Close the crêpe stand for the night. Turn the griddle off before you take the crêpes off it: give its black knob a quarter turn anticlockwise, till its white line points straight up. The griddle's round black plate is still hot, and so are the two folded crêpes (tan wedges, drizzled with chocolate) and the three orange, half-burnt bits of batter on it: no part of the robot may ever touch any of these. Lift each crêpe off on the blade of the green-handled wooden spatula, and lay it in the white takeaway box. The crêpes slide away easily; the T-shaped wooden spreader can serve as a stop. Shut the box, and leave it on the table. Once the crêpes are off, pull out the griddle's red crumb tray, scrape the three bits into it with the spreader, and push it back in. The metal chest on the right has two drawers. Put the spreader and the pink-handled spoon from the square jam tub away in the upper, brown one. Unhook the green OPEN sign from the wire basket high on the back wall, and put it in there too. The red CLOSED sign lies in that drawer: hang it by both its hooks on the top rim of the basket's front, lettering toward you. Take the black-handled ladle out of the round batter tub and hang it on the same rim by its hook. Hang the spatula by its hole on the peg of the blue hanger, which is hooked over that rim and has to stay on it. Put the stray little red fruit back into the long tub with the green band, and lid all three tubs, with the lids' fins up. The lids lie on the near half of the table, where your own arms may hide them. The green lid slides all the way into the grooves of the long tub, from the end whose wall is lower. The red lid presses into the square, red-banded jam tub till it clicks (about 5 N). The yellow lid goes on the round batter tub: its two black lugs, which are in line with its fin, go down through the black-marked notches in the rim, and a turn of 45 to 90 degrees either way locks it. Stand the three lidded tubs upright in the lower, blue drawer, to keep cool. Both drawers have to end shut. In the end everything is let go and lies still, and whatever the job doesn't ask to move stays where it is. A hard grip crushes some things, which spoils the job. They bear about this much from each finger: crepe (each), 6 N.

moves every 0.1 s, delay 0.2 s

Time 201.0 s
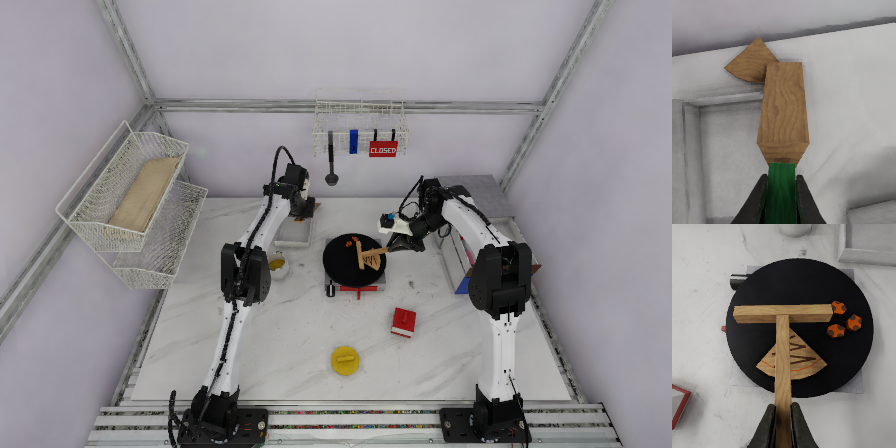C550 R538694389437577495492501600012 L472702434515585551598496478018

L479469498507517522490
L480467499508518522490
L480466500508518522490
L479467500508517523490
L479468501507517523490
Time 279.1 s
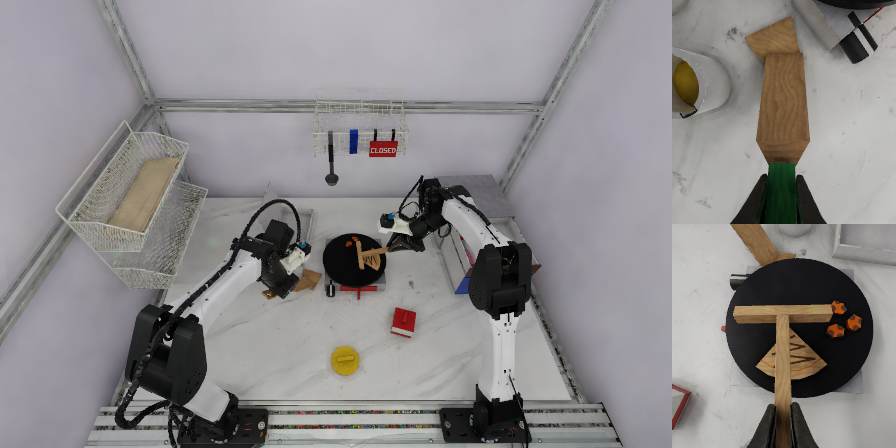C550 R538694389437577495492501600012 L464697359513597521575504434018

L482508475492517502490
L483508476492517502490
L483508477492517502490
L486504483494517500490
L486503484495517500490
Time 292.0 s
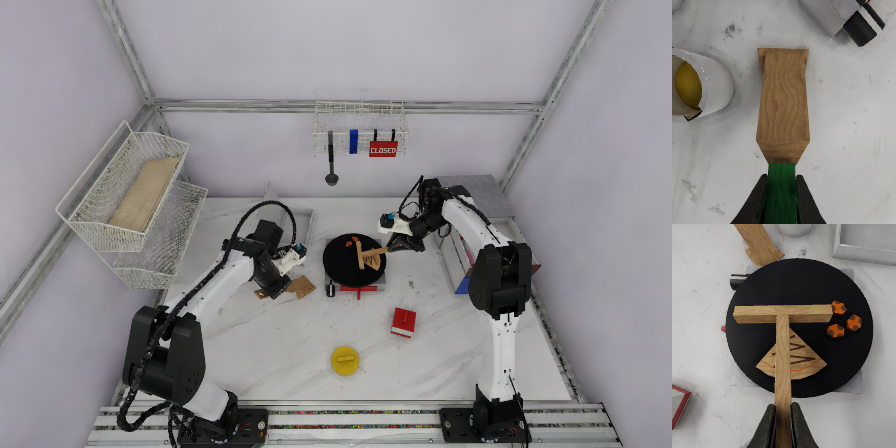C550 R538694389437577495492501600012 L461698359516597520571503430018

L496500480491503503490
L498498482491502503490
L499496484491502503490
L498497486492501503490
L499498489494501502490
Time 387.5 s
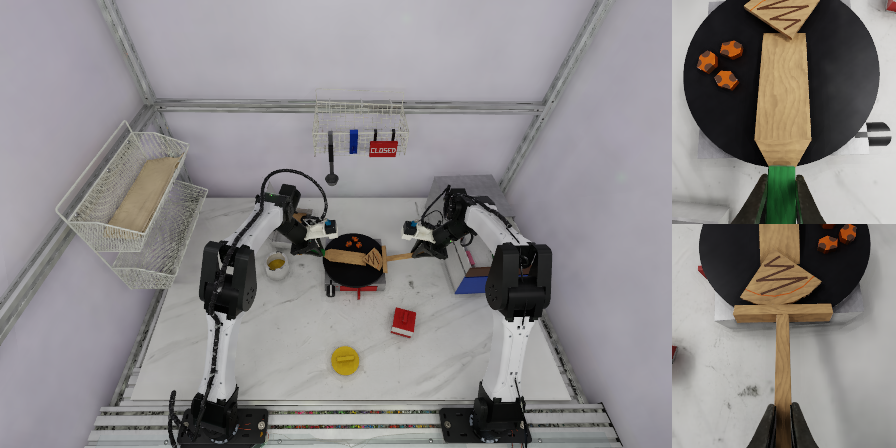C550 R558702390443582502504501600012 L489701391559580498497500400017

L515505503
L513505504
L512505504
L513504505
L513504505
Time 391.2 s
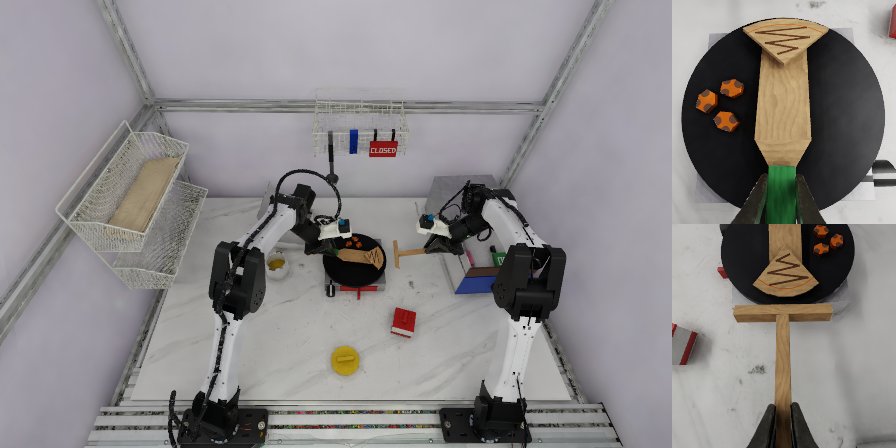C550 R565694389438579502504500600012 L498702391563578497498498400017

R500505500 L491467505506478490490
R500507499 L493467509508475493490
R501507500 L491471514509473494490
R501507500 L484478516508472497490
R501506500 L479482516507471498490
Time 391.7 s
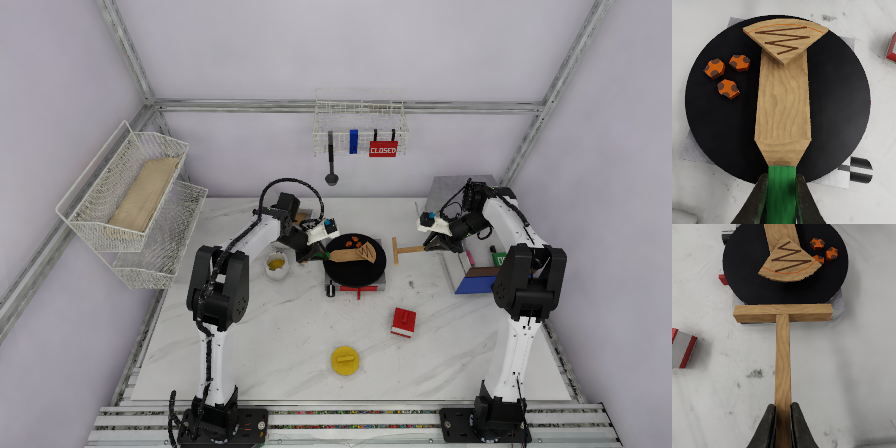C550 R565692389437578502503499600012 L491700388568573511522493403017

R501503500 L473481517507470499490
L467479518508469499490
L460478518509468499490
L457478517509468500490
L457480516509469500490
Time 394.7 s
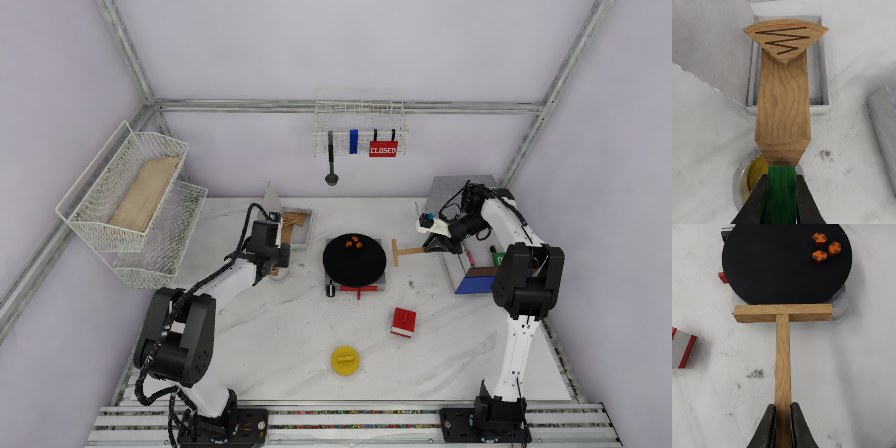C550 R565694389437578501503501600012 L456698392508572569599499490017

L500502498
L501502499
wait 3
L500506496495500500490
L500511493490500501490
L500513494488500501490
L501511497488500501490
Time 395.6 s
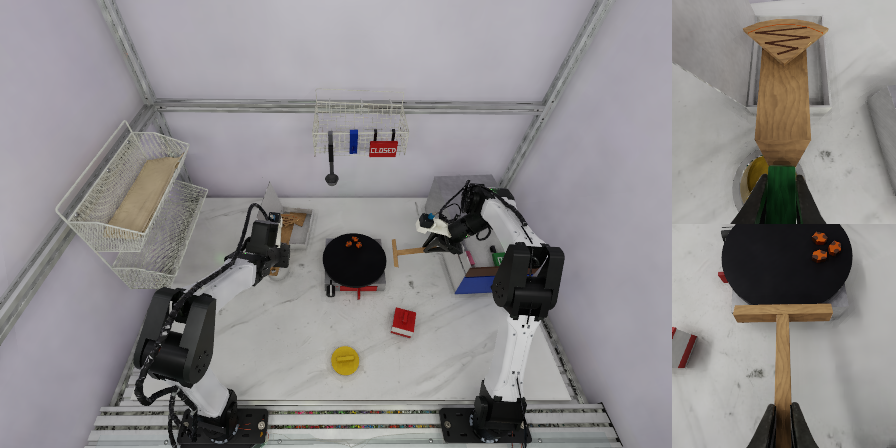C550 R565694389437578501503501600012 L456699391508573568599499490017

L502512500489500501490
L502515499488501501490
L501515498488501500490
L501513498488500500490
L501511498489500500490
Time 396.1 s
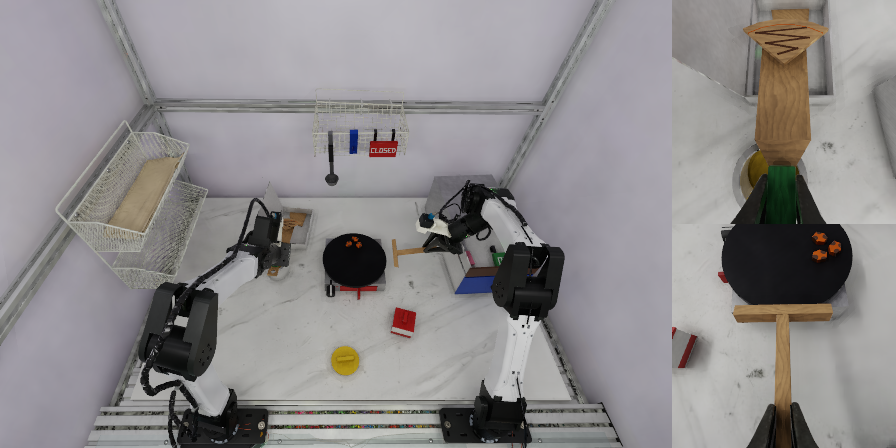C550 R565694389437578501503501600012 L456700391506579560599500490017

L502510499489500500490
L501511499489500500490
L501512498488500501490
L501512497488500501490
L501512497488500501490
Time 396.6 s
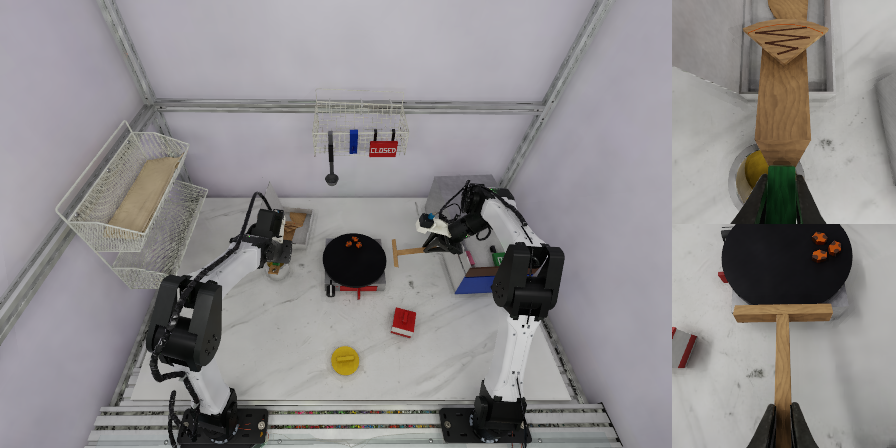C550 R565694389437578501503501600012 L457701393506584554599500489017

L500511497488500500490
L500511496488500500490
L500511496488500500490
L500511495488500500490
L499511496488500501490
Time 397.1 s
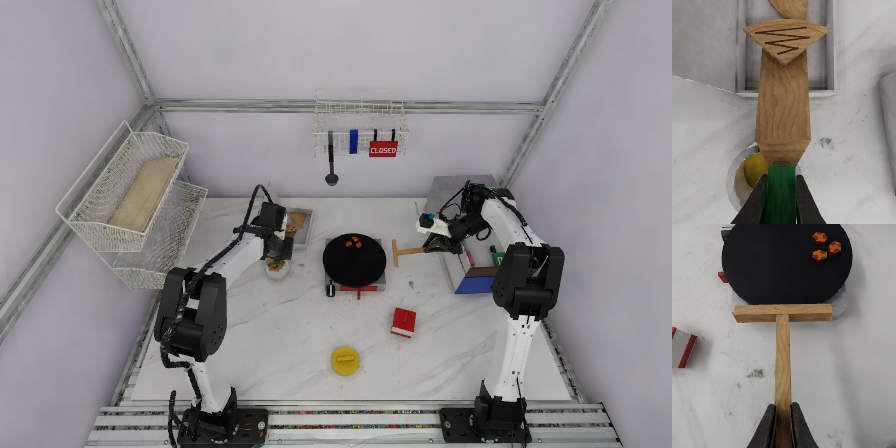C550 R565694389437578501503501600012 L457701394506588548599500489017

L499512495488500501490
L499511497488500501490
L499510497489500500490
L499509499490500500490
L498509499491499500490
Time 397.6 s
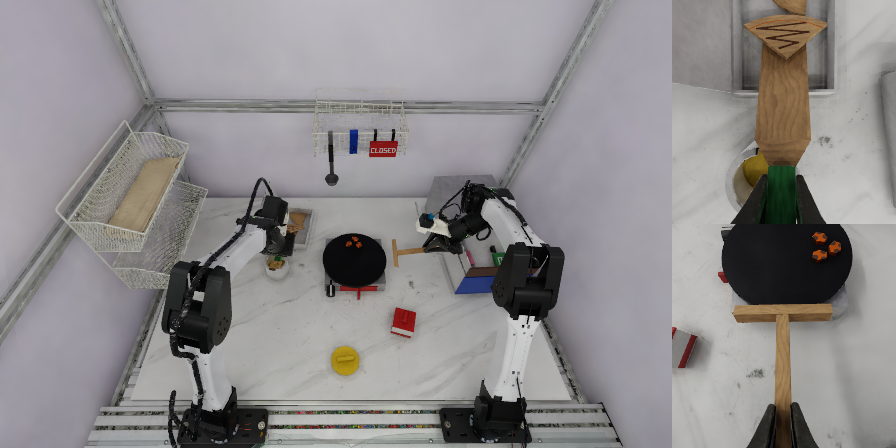C550 R565694389437578501503501600012 L458701395505591541599500489017

L497510492490499500490
L496512485489499501490
L495508477488499501490
L495503474488499501490
L494495472489499501490
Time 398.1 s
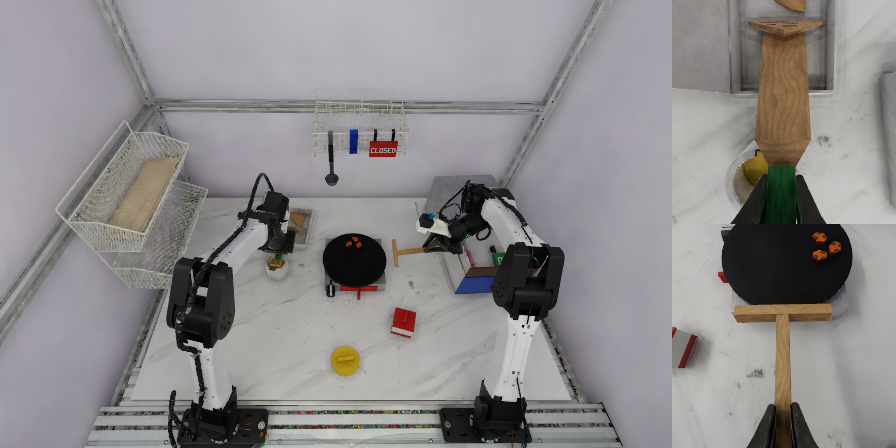C550 R565694389437578501503501600012 L458701394504593537599500489017

L495487470491499500490
L495474471495499500490
L496466473
L497464477499500499490
L498466482501500499490
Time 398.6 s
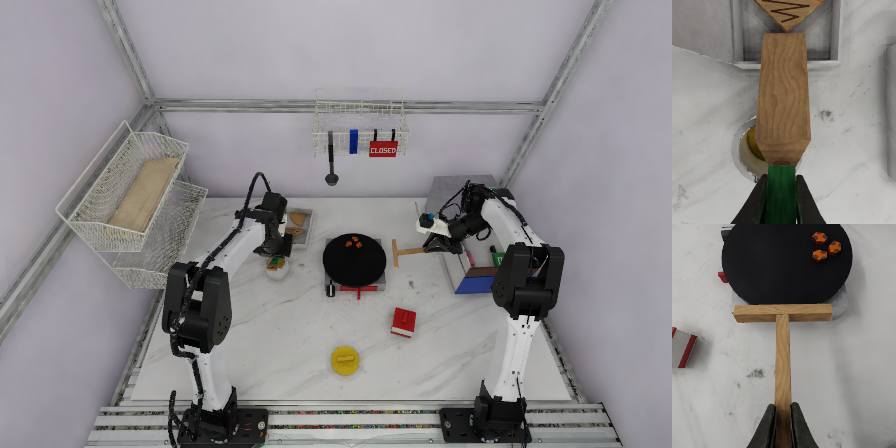C550 R565694389437578501503501600012 L456696387504594533599500489017

L499477487
L499486491
L499494493497499500490
L500498493496499500490
L500498494496499500490
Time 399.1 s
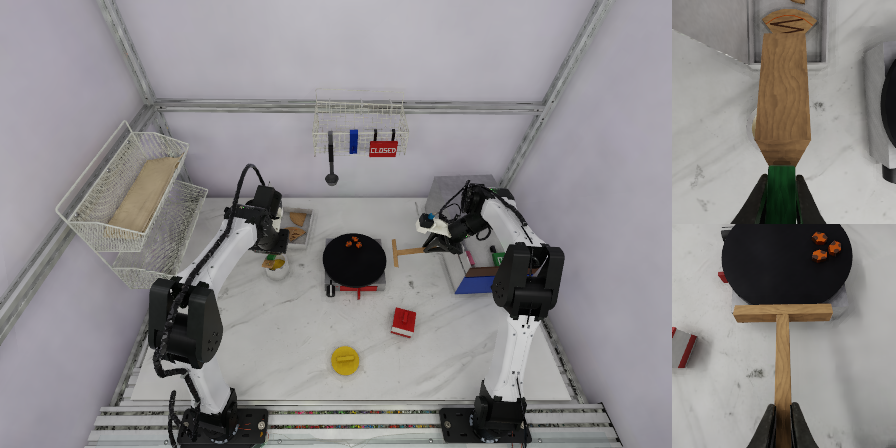C550 R565694389437578501503501600012 L456687385504593537599499490017

L500499494496500500490
L500500495497500500490
L500503495
L500503497
L501502499
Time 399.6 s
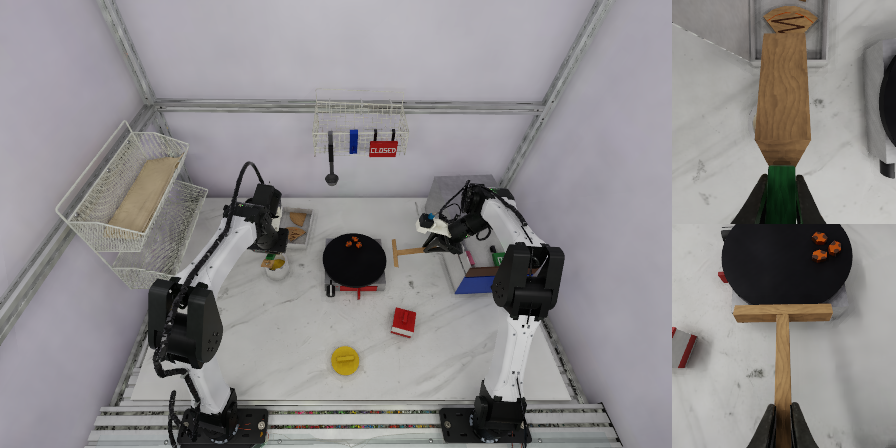C550 R565694389437578501503501600012 L455686383504594535600500490017

L501502500
hold
L501501501
hold
L500501501
L500501501
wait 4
L499497489502493501490
L497492477504487502490
L493491467506480504490
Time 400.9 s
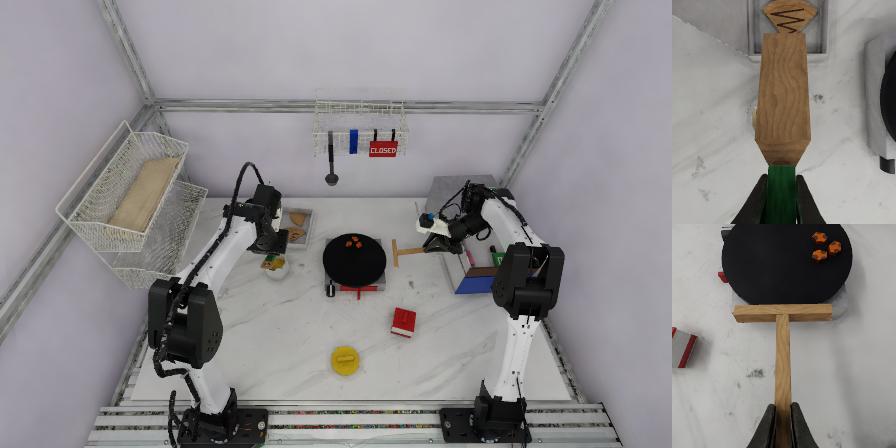C550 R565694389437578501503501600012 L456687383504594534600499491017

L488486464508475505490
L483488469510471506490
L479496473510470506490
L476506476509469507490
L474509478510469507490
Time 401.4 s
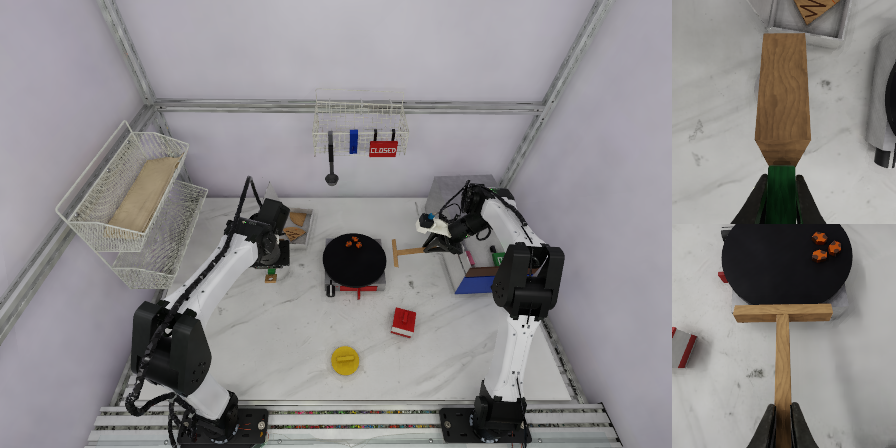C550 R565694389437578501503501600012 L455685370492592539599503515017

L473511482511468508490
L472513484512468508490
L471515488512469508490
L471517489512469508490
L473516491512469508490
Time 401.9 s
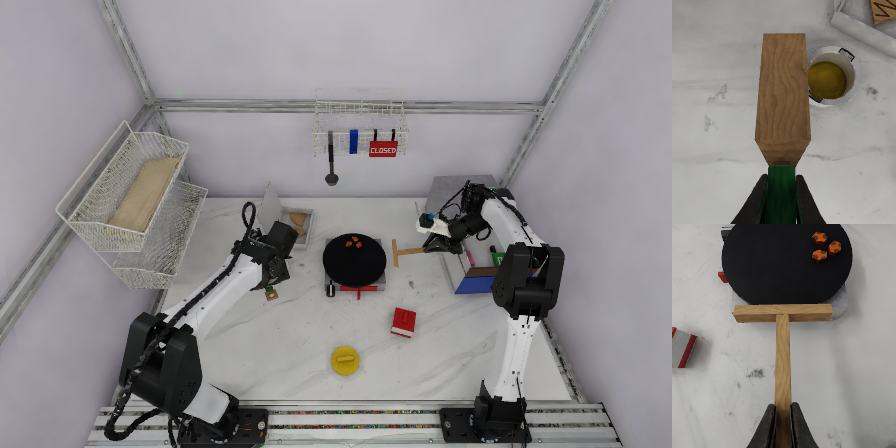C550 R565694389437578501503501600012 L449692362471588539588507548017

L476518492512470509490
L479522494510470509490
L480525493509470510490
L483524495509470510490
L485522497509470511490
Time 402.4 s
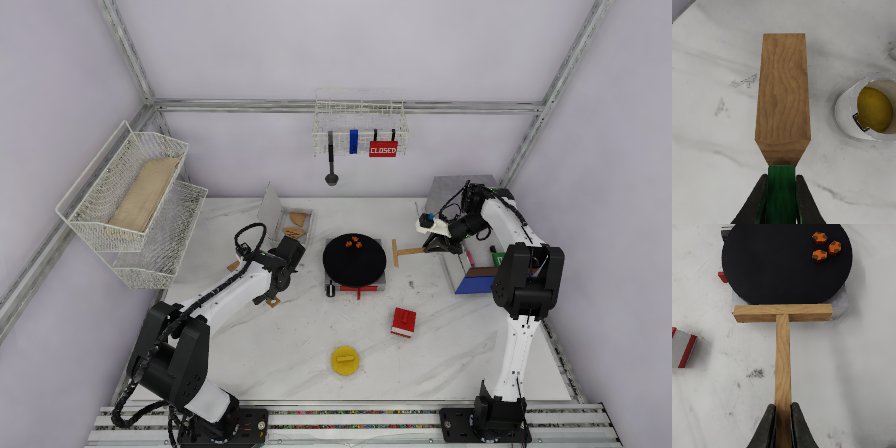C550 R565694389437578501503501600012 L444700361454581535566504575017

L490520501509470511490
L494516505510470511490
L494516502508476510490
L491516497505483510490
L487514492502488509490
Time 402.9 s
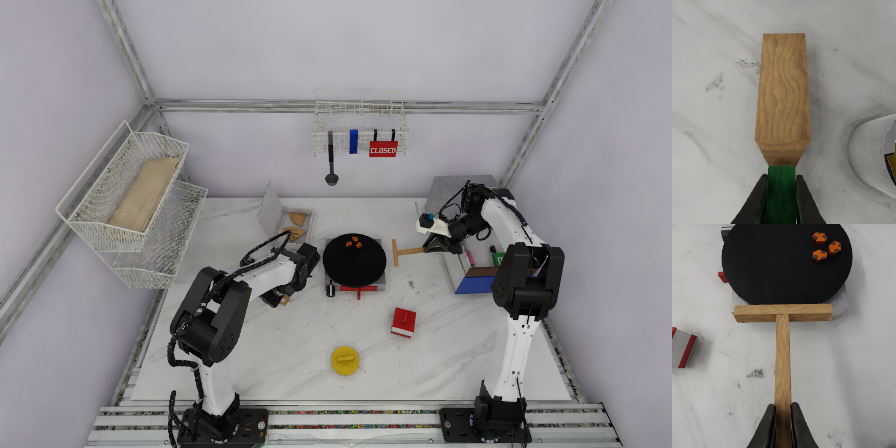C550 R565694389437578501503501600012 L446712366440576525536498593017

L488509492500492509490
L489507494499495508490
L489505494498498508490
L489505493498499508490
L489505493497500508490
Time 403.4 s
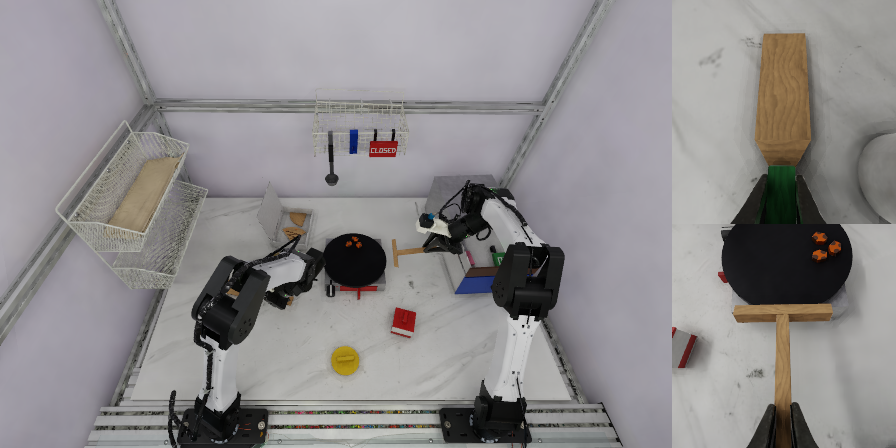C550 R565694389437578501503501600012 L445719365436574520525495597017

L489506492497501508490
L488508491496501508490
L489508490496501507490
L489507489495501507490
L490506488494500506490
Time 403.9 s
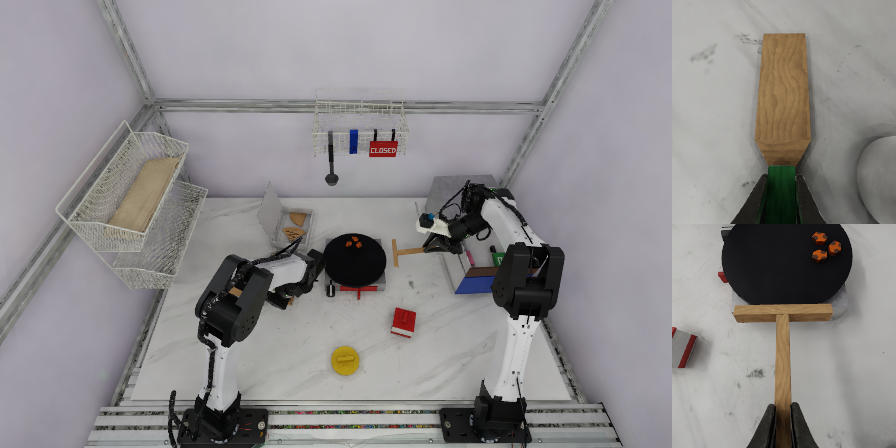C550 R565694389437578501503501600012 L445720367435572522525492597017

L490505487494500506490
L491505487494500506490
L491505487494500505490
L491504487494500505490
L492503489495500504490
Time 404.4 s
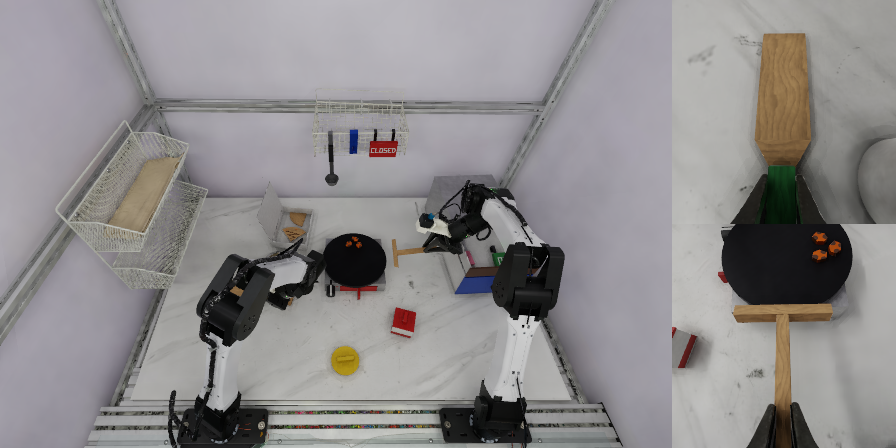C550 R565694389437578501503501600012 L444721366433571522525493597018

L495501492496500502490
L497500495497500501490
L498500497
L499500498
hold
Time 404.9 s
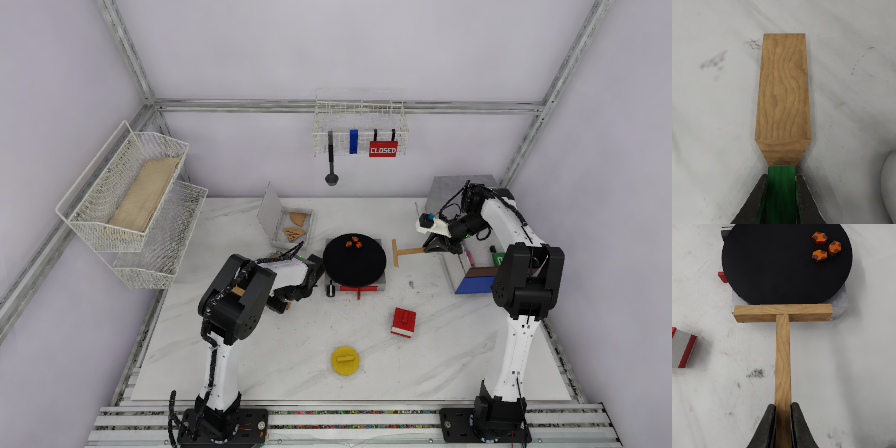C550 R565694389437578501503501600012 L443722364431570520525498597018

hold
hold
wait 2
L500499501500500500528
L500499501500500500528
L500499501500500500523
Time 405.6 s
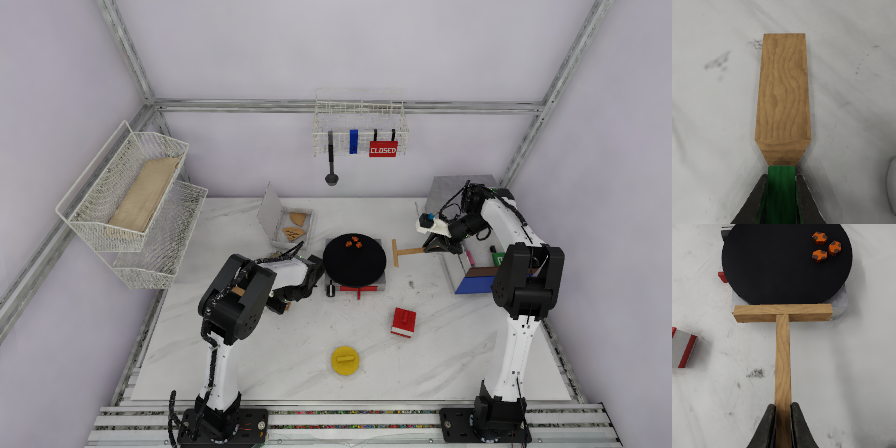C550 R565694389437578501503501600012 L443722364431570519525499597022

hold
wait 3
L506488500
L510477499
L519468497501504500500
L527463495502508500500
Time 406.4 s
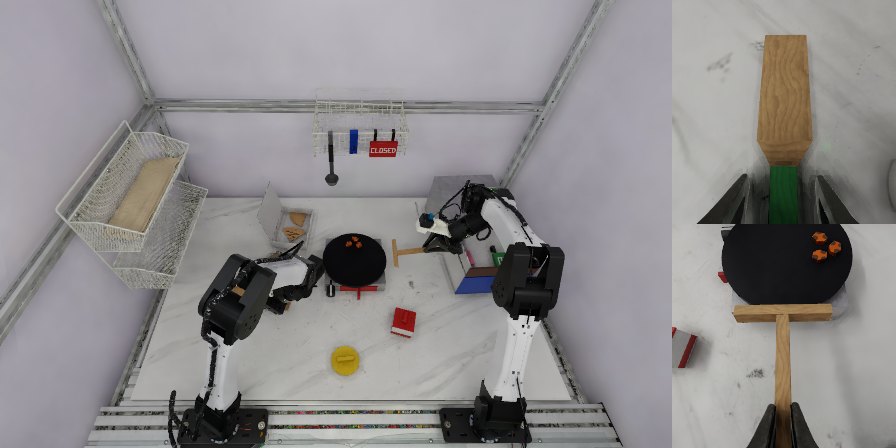C550 R565694389437578501503501600012 L443720363431570518525500597044

L535465492503514500500
L539467494505518499500
L541471495505521499500
L541474497505523500500
L540477498505524501488
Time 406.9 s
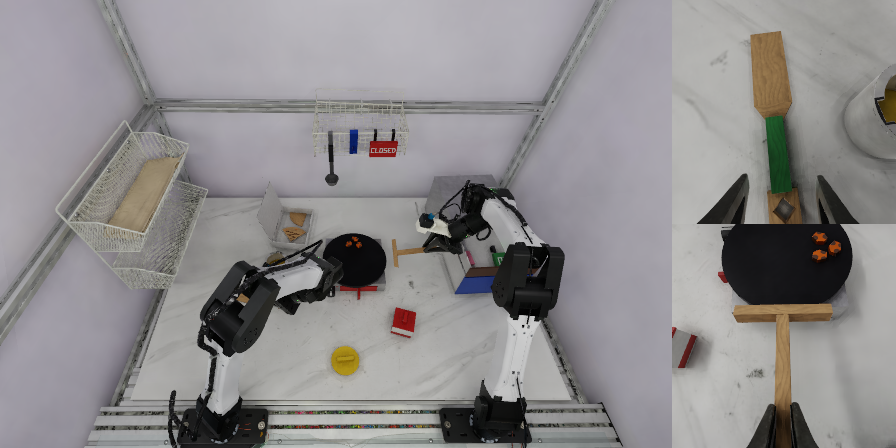C550 R565694389437578501503501600012 L458711361436570531544500590044

L541478499506525502488
L542480501507525501492
L544480502508526501500
L545483503508526500500
L546485503509526499500
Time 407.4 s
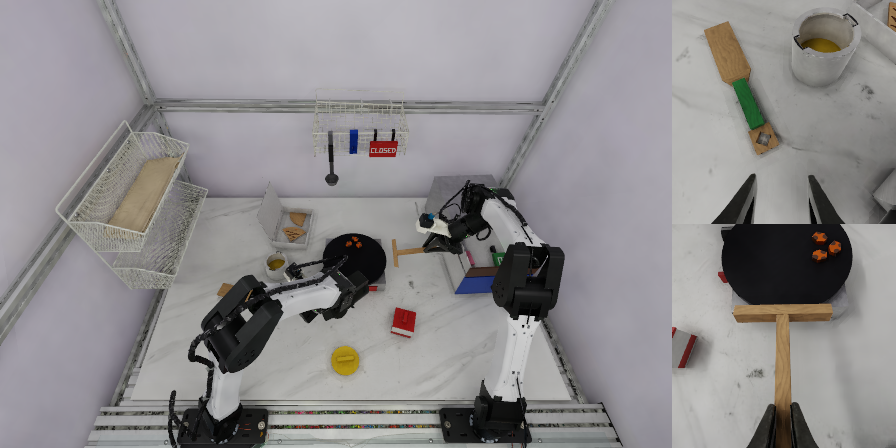C550 R565694389437578501503501600012 L475707357448569550570501571032

L548488503509526499500
L549489504509526498500
L551490505509526497500
L551491505509526497500
L538488506509519496500
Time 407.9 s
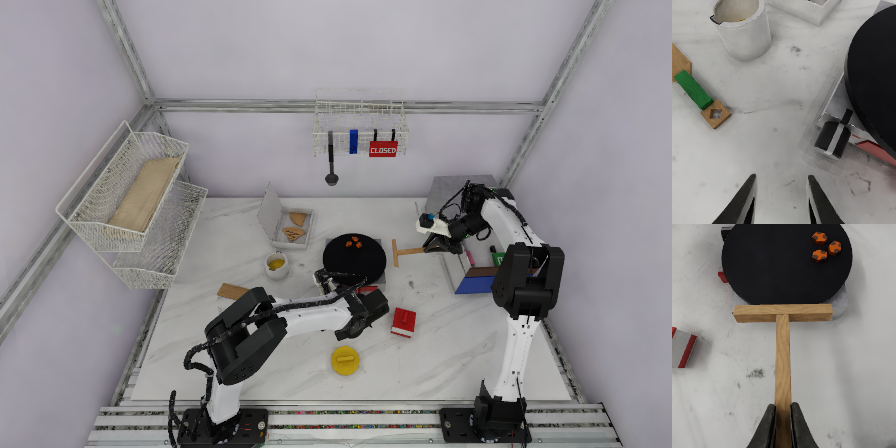C550 R565694389437578501503501600012 L494709354469568567592503540032

L537489506509517495500
L535490506509516495500
L535490505508516495500
L529489505507512495500
L526490505507510494500
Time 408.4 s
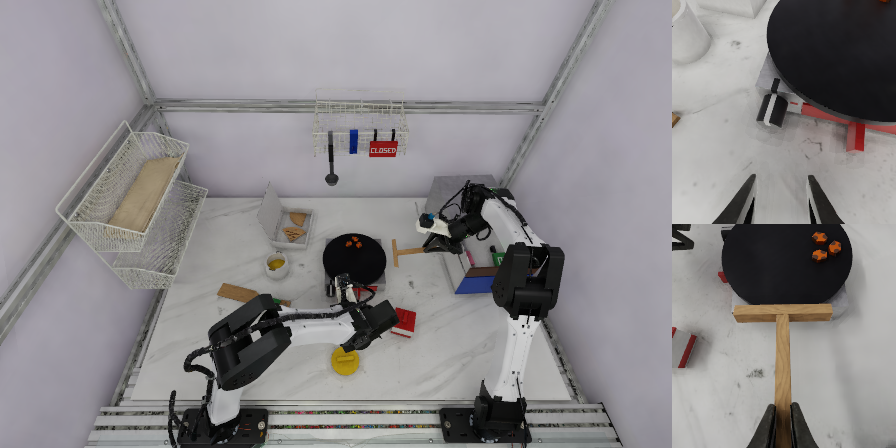C550 R565694389437578501503501600012 L504710354483566573598503520032

L524492504506508494500
L523494503505508494500
L522494502504507494500
L521496502504507495500
L520498501504507495500
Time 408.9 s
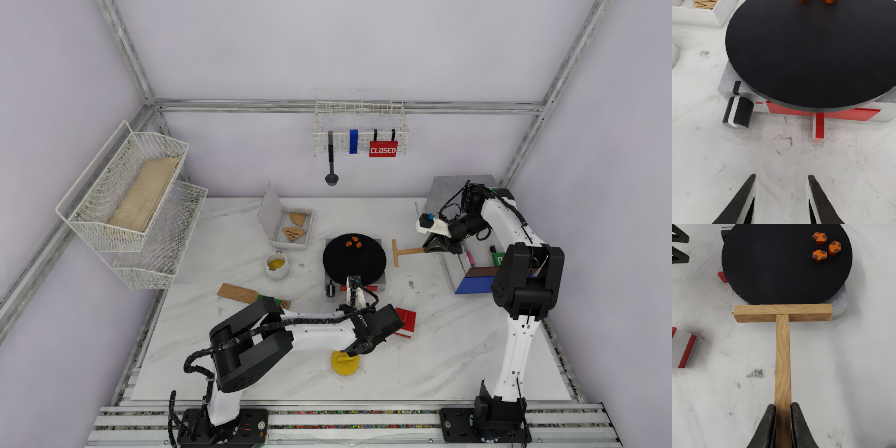C550 R565694389437578501503501600012 L510709354491564576600503509032

L519499501503507495500
L519499501503506495500
L517497502503504494500
L514495502503503494500
L512494503503502493500
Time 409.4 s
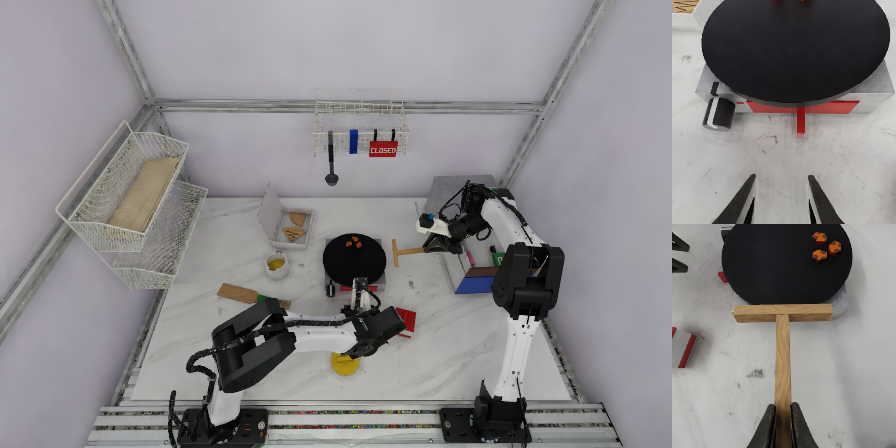C550 R565694389437578501503501600012 L513711353495563577600504503032

L511493503503501493500
L510494503503501493500
L509494503503501494500
L508494502503501494500
L507494502502500495500
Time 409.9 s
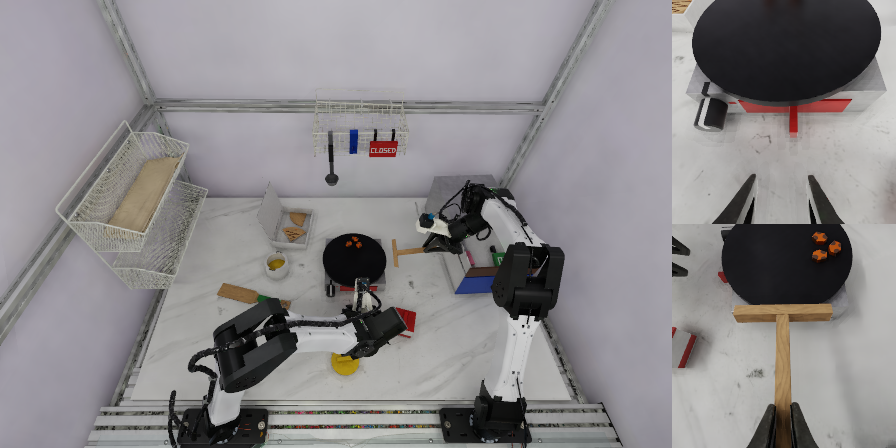C550 R565694389437578501503501600012 L515711354498563578600502501032

L505494501502500496500
L504495501
L502496500
L500496500
L499497500
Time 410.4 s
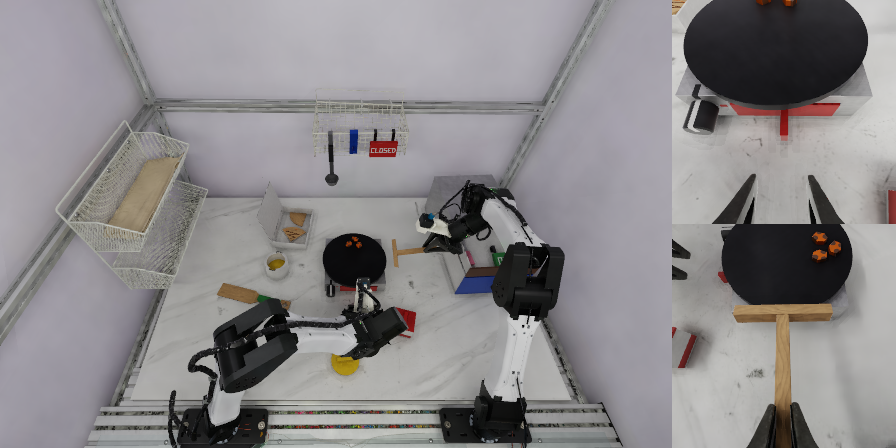C550 R565694389437578501503501600012 L517710354500562579600498501032

L499497500
L499497500
L499498500
L499497500
L499498500
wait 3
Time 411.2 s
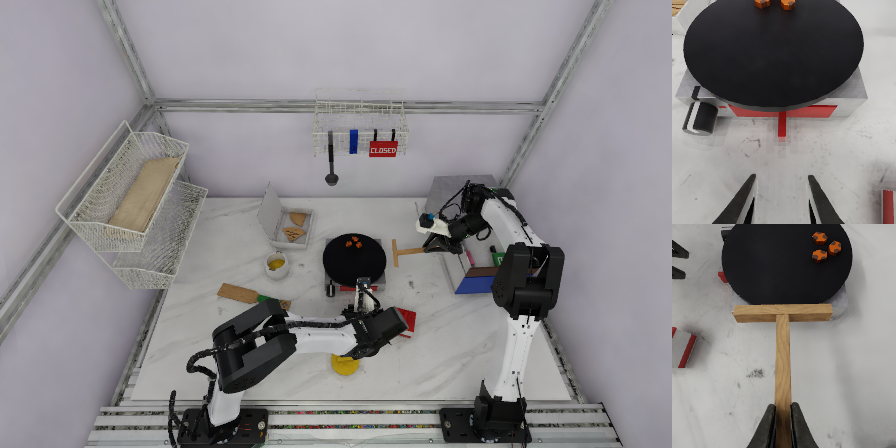C550 R565694389437578501503501600012 L517709354501561579600498501032

hold
L499506507
L499511514
L499516520
L500521522
L501523518499501503500
L503523514498502503500
L504520512498502502500
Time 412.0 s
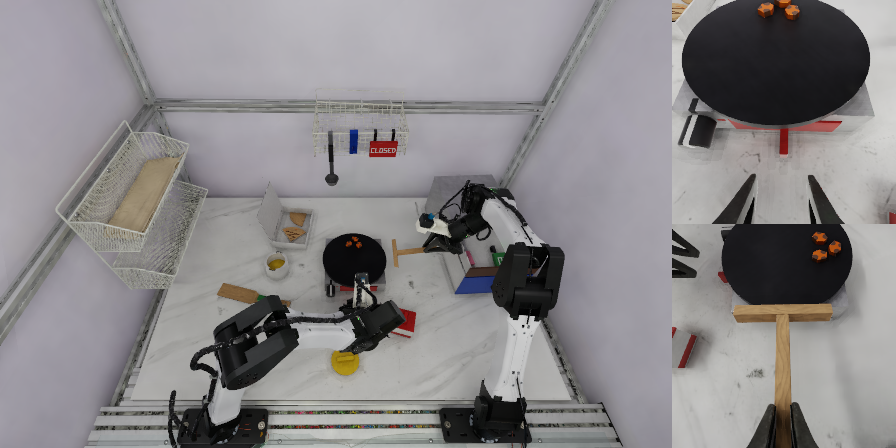C550 R565694389437578501503501600012 L516711359500560580600497502032

L505517513
L505514511
L505513511
L506512511
L506513513
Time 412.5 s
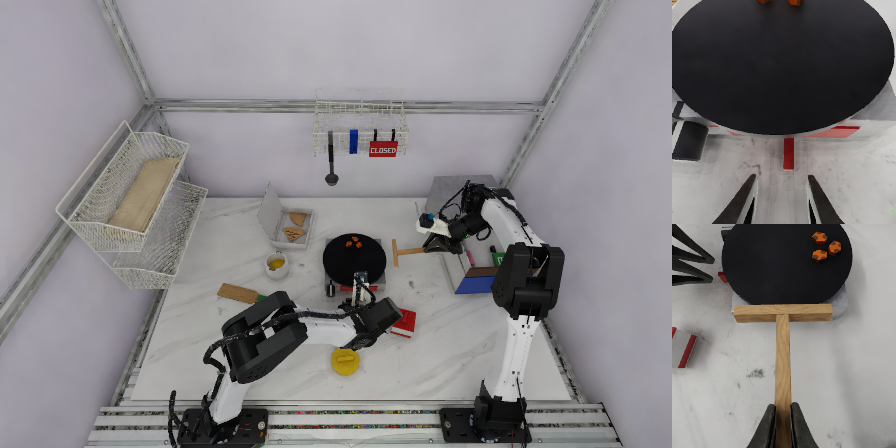C550 R565694389437578501503501600012 L515715362499561579600499502032

L506514513
L507511511
L508508509
L508506507
L507507507
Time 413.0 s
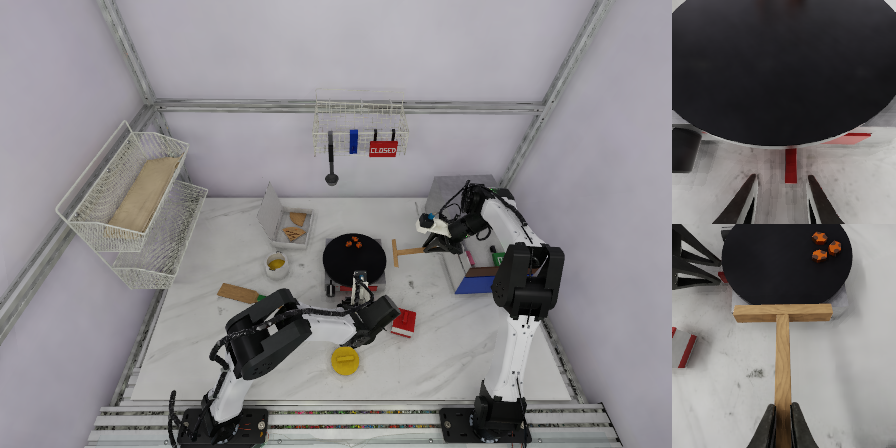C550 R565694389437578501503501600012 L515717364499561579600499502032

L506507506
L505506505
L503503503
L502501502
hold
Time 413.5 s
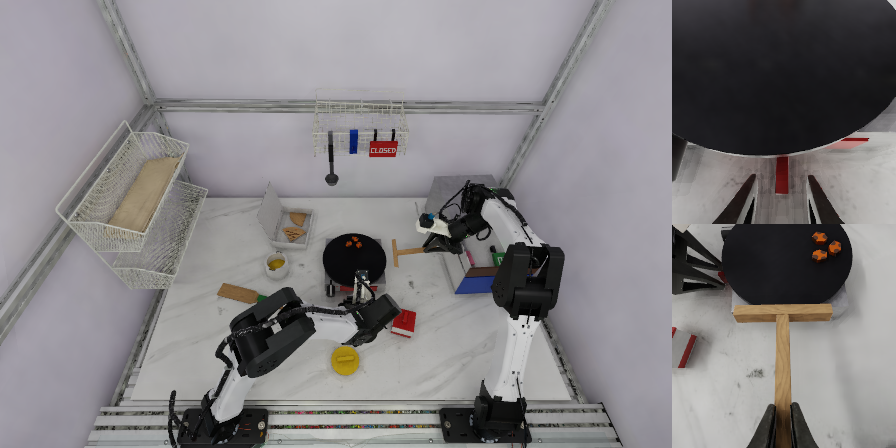C550 R565694389437578501503501600012 L517718365500562579600499501032

hold
hold
hold
L500500499500500500475
L500500499500500500475
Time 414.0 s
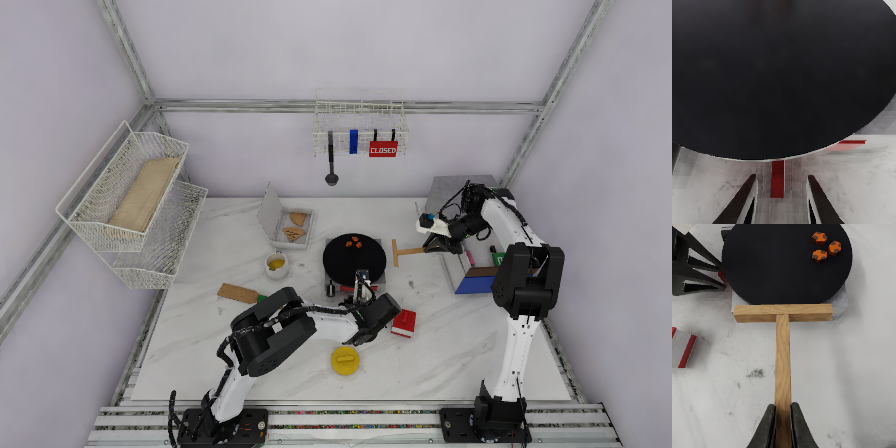C550 R565694389437578501503501600012 L517718365501562579600499500032

L500500499500500500487
hold
hold
hold
L502500489499500499500
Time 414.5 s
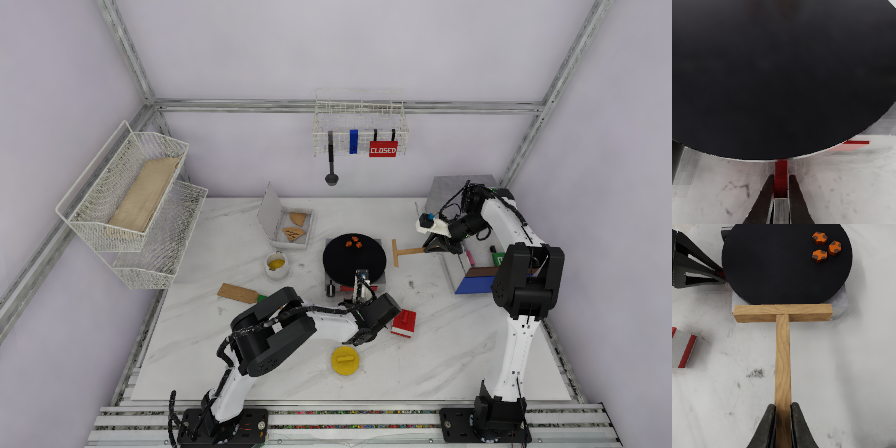C550 R565694389437578501503501600012 L516718365500562579600499501008

L502500479497500499500
L501501471495500499500
L500501464494500499500
L499501465494501500500
L499501465493501499500
L500501468493502500500
L499501469493502500500
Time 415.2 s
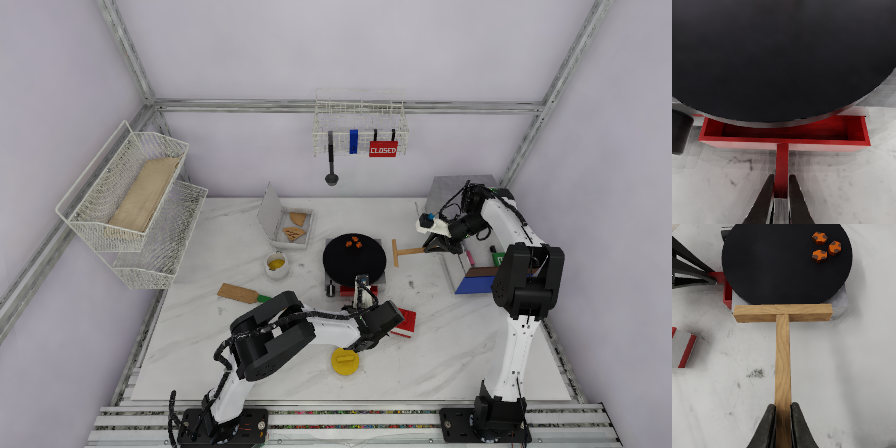C550 R565694389437578501503501600012 L516719359498563578600499503008

L499501471493503500500
L499501474494503500500
L500501475494503500500
L500501475494503500500
L499501475493503500500
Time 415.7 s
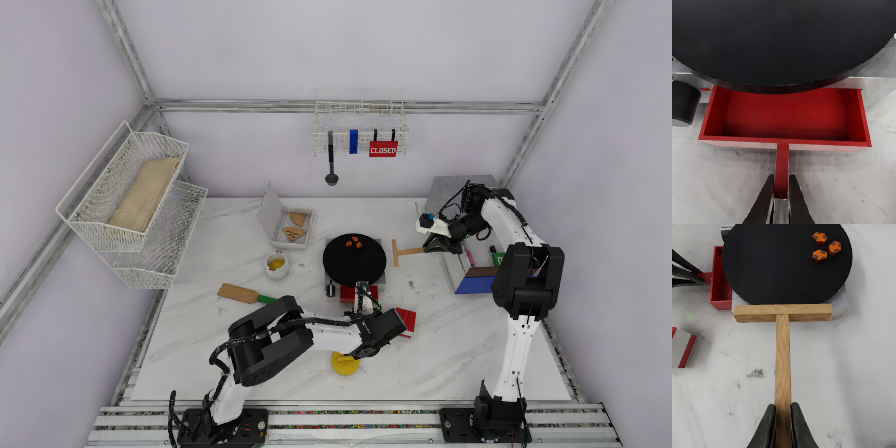C550 R565694389437578501503501600012 L517719355498565576600499504008

L500501474493503500500
L500501477494503500500
L499501480494503500500
L500501482495503500500
L500501483495504500500
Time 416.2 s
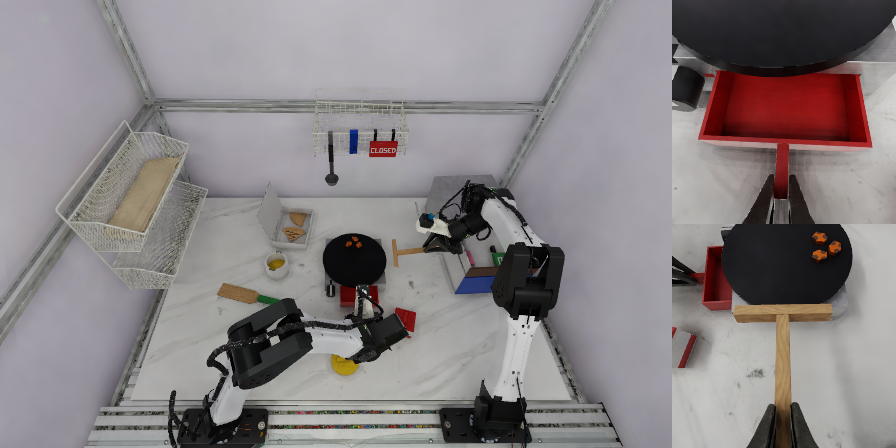C550 R565694389437578501503501600012 L517719352497566575600499504008

L500501483495504500500
L499501484495503500500
L499501486495503500500
L499501492497502500500
L499501496
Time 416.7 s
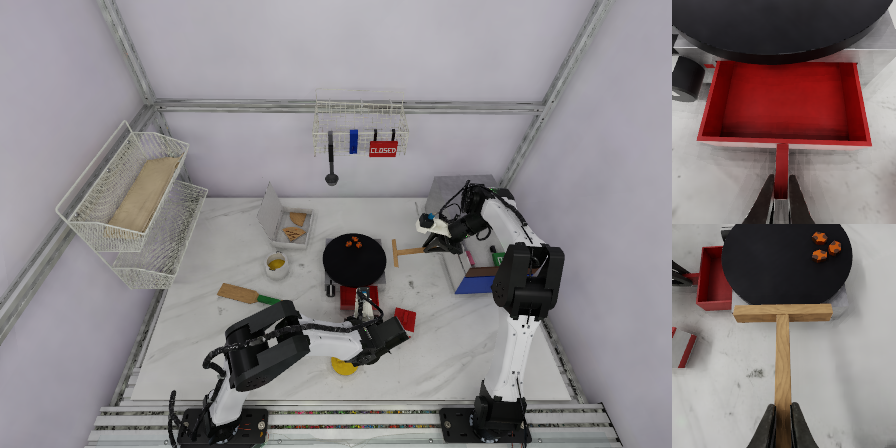C550 R565694389437578501503501600012 L517719349499568573600499502008

hold
hold
hold
hold
R490495502499508499490 L500500501500500500520
R480490504498517498490 L499500501500500500520
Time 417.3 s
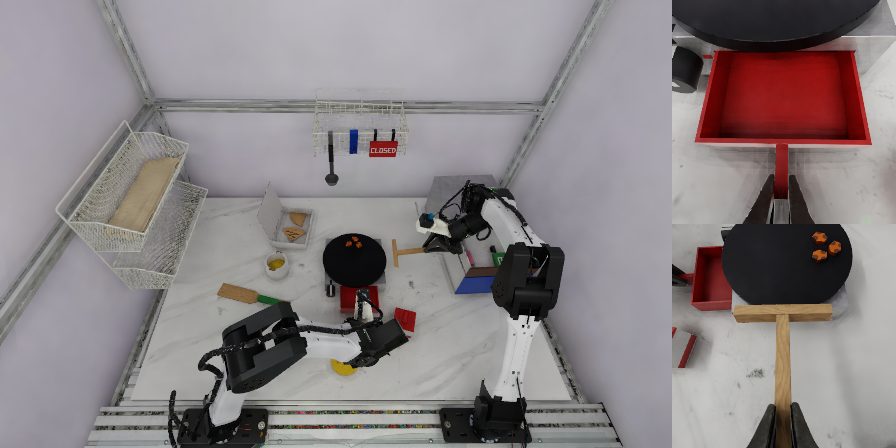C550 R565694389437578501503501600012 L517719347500569572600499501008

R471485507498524497490 L499499502501499500513
R467479512499528496490 L497496506503498500500
R469479517500530496490 L497495506503498500500
R473484519499533496490 L498496506503498500500
R475489520498534496490 L498486499503498500500
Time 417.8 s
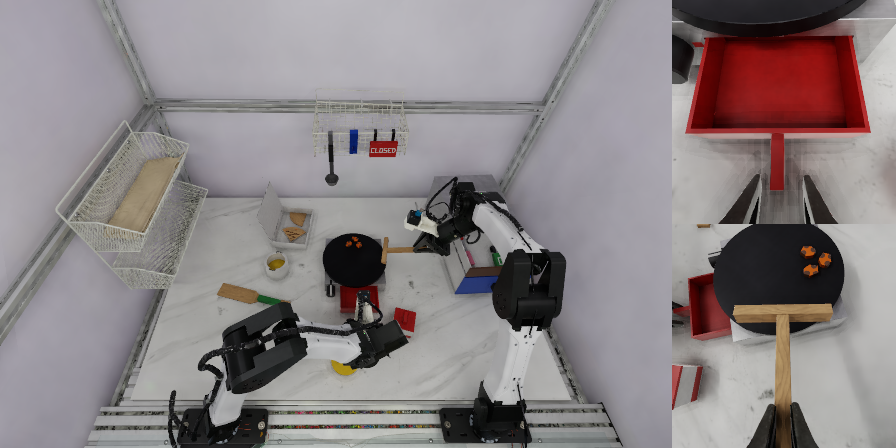C550 R554690388441580510525505597012 L517720346502571570600498499027

R475490520498535496490 L498476491503498500500
R475489521500535496490 L488466495
R475489521501535496490 L481460501501499500500
R485489519502527497490 L482470506
R486490520503527497490 L474480512
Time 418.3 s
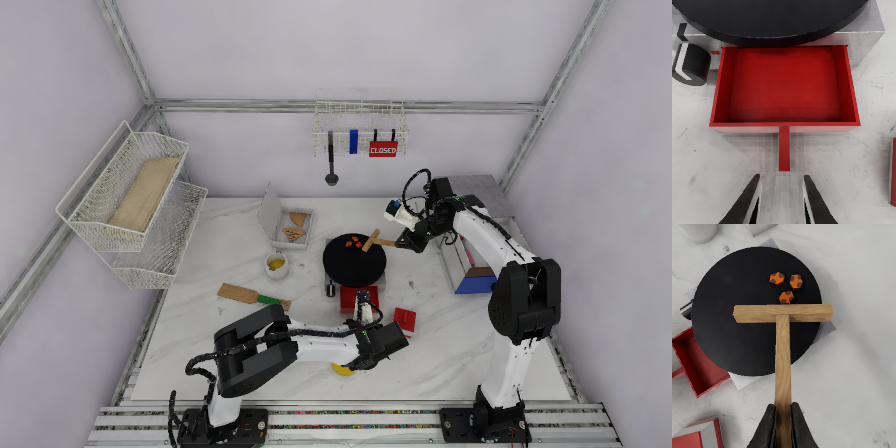C550 R541688390453585523557509582012 L516711344503570571600496499027

R484490521503529497490 L469490516498501505500
R478491524504532497490 L464489520498502505500
R470491525505532497490 L466483522498504503500
R470498527504533497490 L470482522498505501540
R473507528502535496490 L473483522498506501540
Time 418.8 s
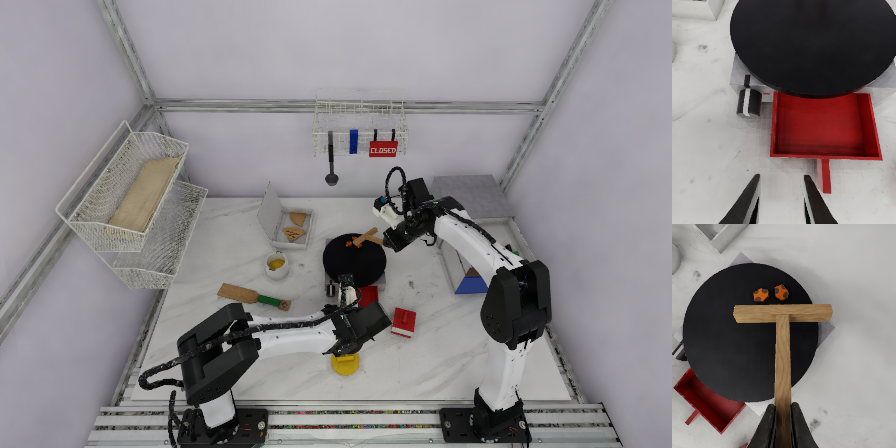C550 R530686391468589534581506559012 L501702352499570572600498503036

R476513525500536496490 L474485523497506501529
R477514522499536496490 L475486523497507500509
R477513519500536496490 L475487524497507500505
R478513518500536495490 L475488524498508500500
R489511514501527496490 L477489525498508500500
